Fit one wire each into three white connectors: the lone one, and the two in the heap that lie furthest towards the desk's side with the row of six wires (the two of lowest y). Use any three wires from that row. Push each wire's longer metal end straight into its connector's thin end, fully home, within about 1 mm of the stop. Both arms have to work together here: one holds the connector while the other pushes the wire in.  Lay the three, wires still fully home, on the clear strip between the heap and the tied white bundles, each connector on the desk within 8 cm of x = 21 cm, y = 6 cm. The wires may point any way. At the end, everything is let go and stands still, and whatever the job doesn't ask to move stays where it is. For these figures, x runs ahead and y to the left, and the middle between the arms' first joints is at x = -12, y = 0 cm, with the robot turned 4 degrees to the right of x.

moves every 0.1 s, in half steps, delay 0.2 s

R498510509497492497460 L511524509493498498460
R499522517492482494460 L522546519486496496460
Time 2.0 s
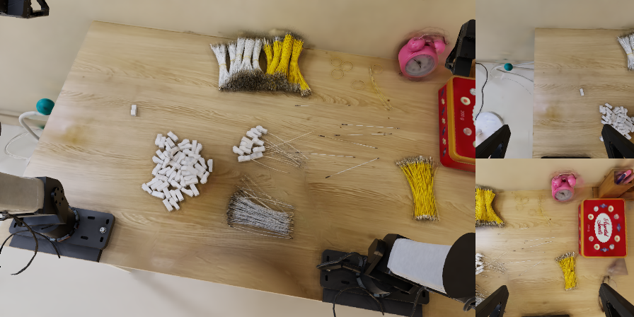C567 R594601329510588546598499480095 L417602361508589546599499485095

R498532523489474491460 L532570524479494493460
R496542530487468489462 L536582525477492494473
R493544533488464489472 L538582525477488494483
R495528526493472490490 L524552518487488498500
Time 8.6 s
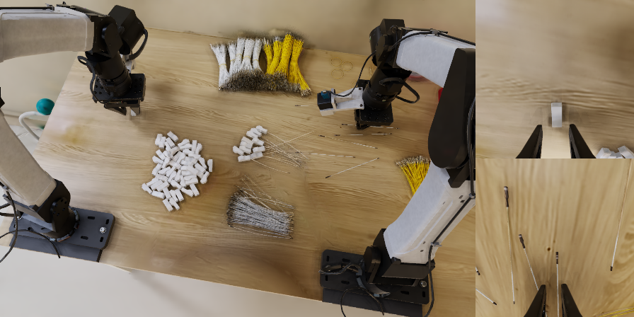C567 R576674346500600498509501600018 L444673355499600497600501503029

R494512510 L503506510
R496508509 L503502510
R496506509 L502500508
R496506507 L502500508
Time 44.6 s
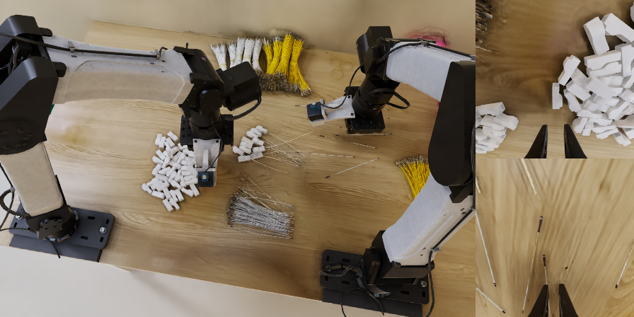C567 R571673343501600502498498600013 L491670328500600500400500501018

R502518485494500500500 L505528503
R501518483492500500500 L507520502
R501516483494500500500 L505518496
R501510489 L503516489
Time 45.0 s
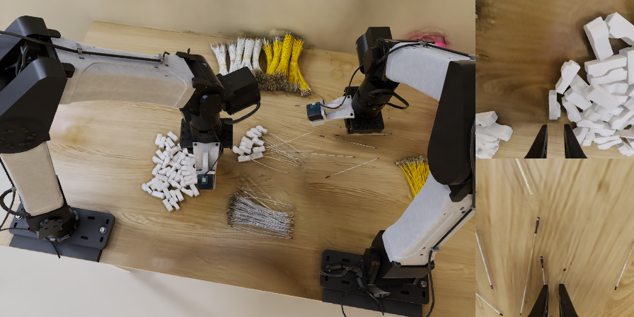C567 R571674343501600502498498600013 L491673328500600500400500501018

R500504494 L499514484
R501502496 L501510483
R501502496 L504508484
R501502496 L506504490
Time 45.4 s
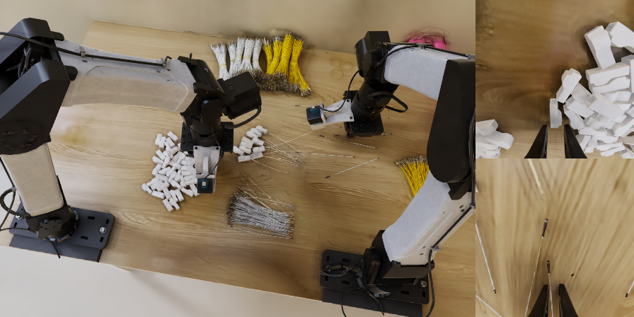C567 R571676342501600500499500600013 L491674326499600499400499503018

R499502496 L505502496
R501502496 L504502501
R501502496 L504502501
R499502496 L504502501
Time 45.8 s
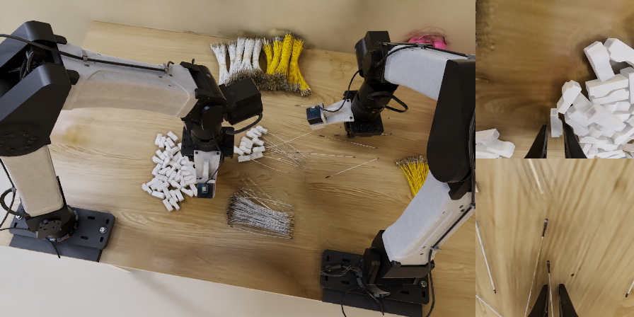C567 R571676342501600500498500600013 L491675324499600499400499504018

R499502496 L504502501
R501502496
R501502496
hold
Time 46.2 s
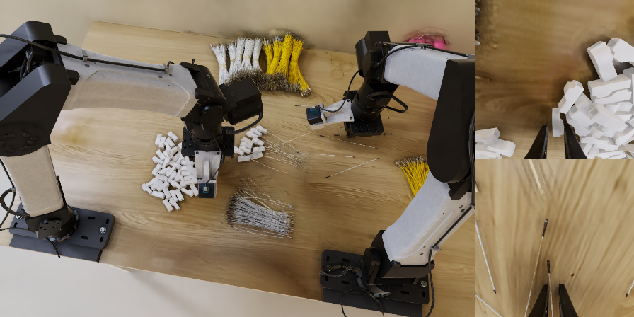C567 R571676342501600500498500600013 L492675324499600499400499502018

R501502496
R499502496
hold
R501502496
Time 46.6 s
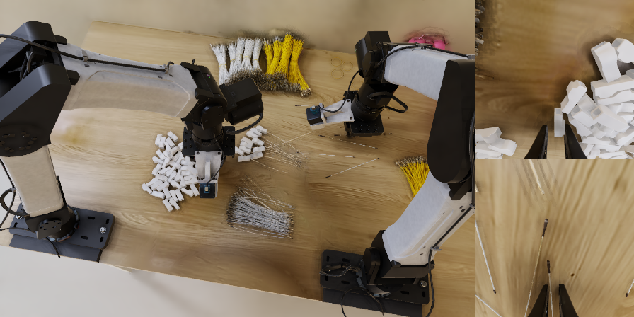C567 R571676342501600500498500600013 L492675324500600500400500501018

R501502496
R501502498498500501488 L498502501500500500481
R501502498498500501488 L498502501500500500481
L498502501500500500492
R500502506 L498500501500500500492
R499502504 L498500501500500500492
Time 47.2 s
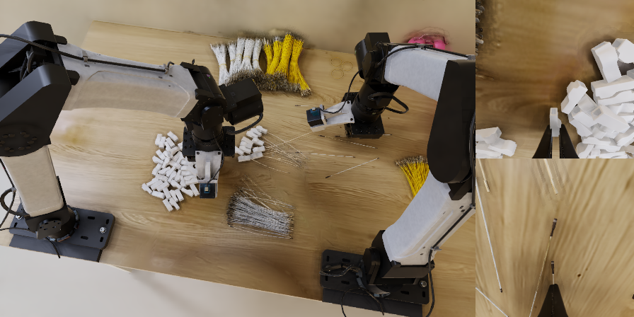C567 R571676340501600498498502600000 L492675324500600500400500501009

R499502504
R500490506 L500472500
R500476506 L501444502
R500456508 L497414503496490501492
R499436513 L495386505493478498492
R494418516506498500500 L488396503489464497492
R490408517508496500500 L475420501483454499492
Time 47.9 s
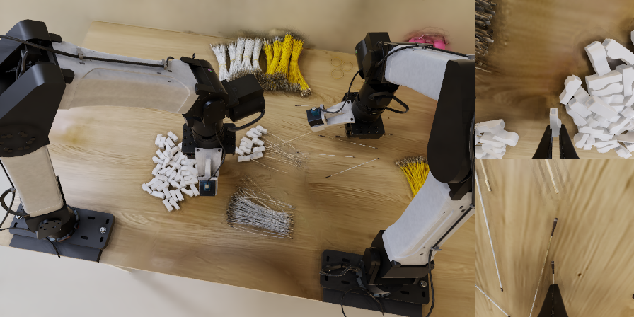C567 R571675340501600498498502600000 L492670324499600499400499500009

R479410522513492501500 L468448499480448502492
R472416527517490501500 L470460498478446502492
R459428532519486501500 L481460499479446500492
R454434534521484502500 L488458501480446497492
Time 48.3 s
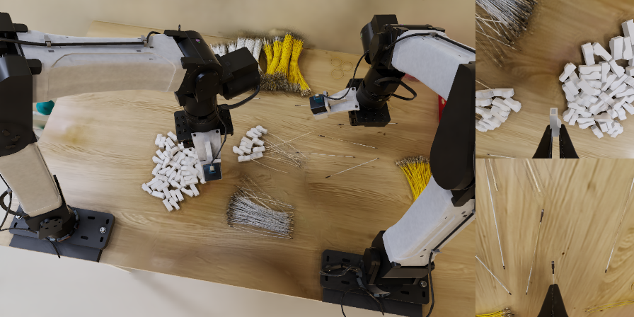C567 R570666344500600501498499600000 L490661325500600492402499480009

R451438541523484502500 L490456503480444495492
R452440545526484503500 L492456500480444495492
R450440550530484504500 L492454502480444497492
R448438552531484506500 L494452502480446497492
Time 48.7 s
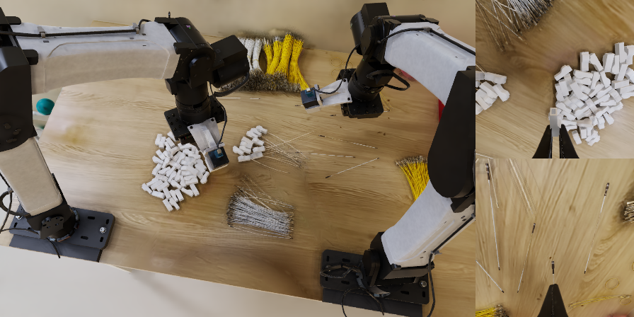C567 R565662347500600507491493599000 L487659326502598482411494455009

R446436553533484505500 L494452502480446497492
R443434556533484507500 L492454502479444498492
R441434554533484507500 L494452502479444498492
R441432554534482509500 L494452502479444498492
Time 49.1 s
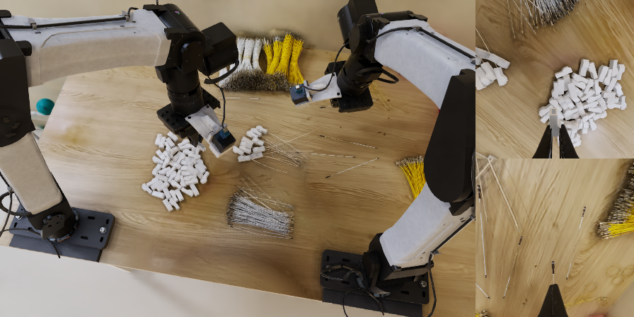C567 R559660351498599515484485598000 L485657327506596474426487434009

R439432550534482509500 L496452501479446498492
R438430551534482509500 L496452501479446500492
R435428550536484510500 L497454503477446500492
R433426550536484510500 L499454504477446500492
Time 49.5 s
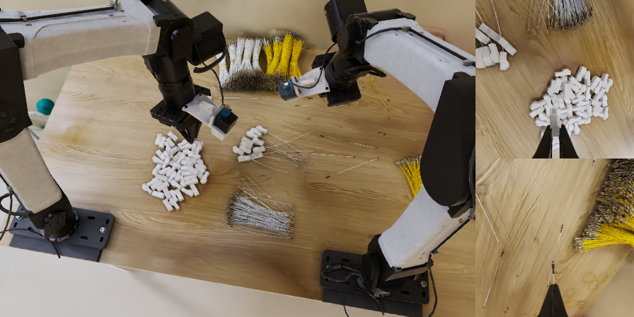C567 R552658356495597523477476594000 L483654328512594467446478419009

R432428546535484513500 L499454504477446500492
R432428544535482513500 L499454504477446500492
R431428542535482513500 L499456504475448499492
R429426541535482515500 L497456505475448499492
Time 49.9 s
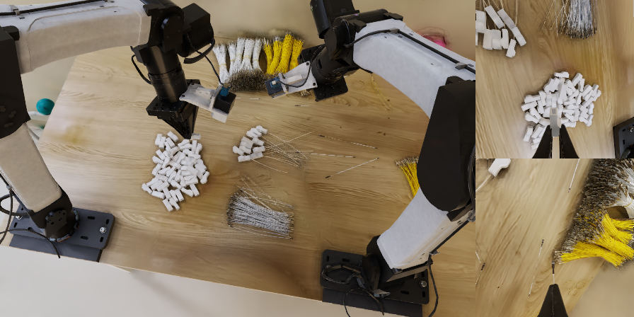C567 R544655360490594532470467590000 L482652329519590461470467411009

R428426539535482515500 L498456507475448501492
R427426535533484515500 L497458505473448501492
R423426530533482515500 L497458503473448501492
R422426526533482515500 L497458505471448502492
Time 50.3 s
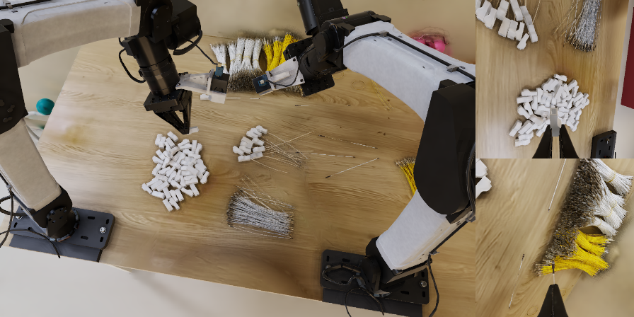C567 R536653364483590540465457583000 L481650330527586456494456410009

R419428521532482516500 L497458503471450502492
R419428515530482517500 L494460502470450502492
R419432506527480515500 L494460502468450503492
R419434500525480516500 L495460504468450503492
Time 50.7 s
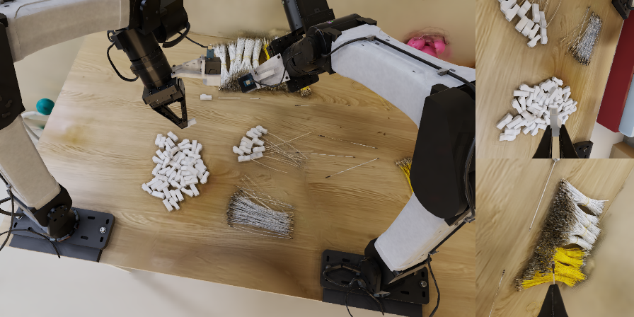C567 R526650366476585546460448576000 L480648332536581453517445418009

R419438494523480514500 L495460504466450504492
R420438488521480515500 L495460504465452502492
R422440483518482513500 L493460504465452502492
R425442478516482512500 L493458506465452502492
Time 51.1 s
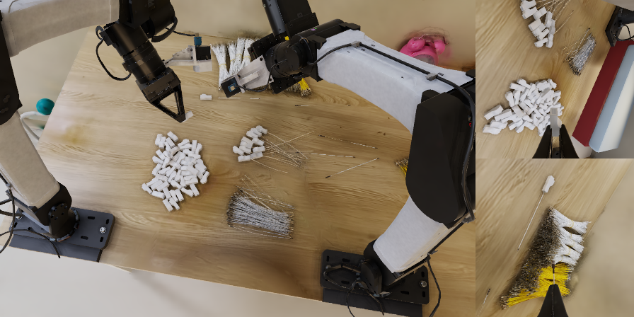C567 R516647365468582548455442568000 L479645334545575452537435434009

R428444473515482510500 L496462501473466501492
R429446470513482511500 L499466496483478499492
R431448468513482511500 L502472493491490496492
R432448467513482511500 L500474494497494497492
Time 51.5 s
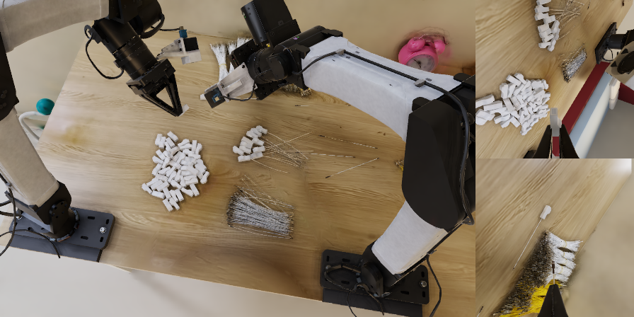C567 R506647361463580547450440563000 L477643336553569451551428453009

R450448479512488511500 L498476494497496497492
R452448478512488511500 L498476494
R457448479512490511500 L499480496
R454448478512488511500 L500486500
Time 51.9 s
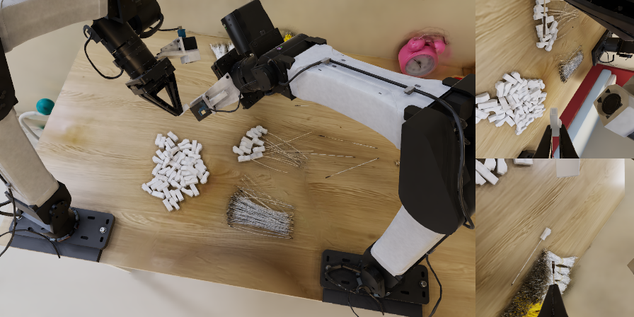C567 R498647356459580544446440559000 L478642335554568451552427456009

R462448484512490511500 L501492502
R465448487512492511500 L501496504
R468448488512494511500 L502496506
R467448486512492511500 L502498506
